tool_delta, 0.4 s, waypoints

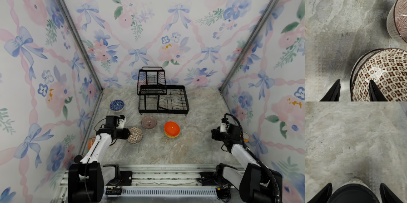R 457 822 393, 9 72 69, 99 0 -13, 72. L -178 805 374, 30 86 42, 95 -25 -17, 39. Camera 882, 0 78 63, 100 0 0

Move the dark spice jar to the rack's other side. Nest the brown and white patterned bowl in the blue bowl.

R499500500500500500460 L500500500500500500461
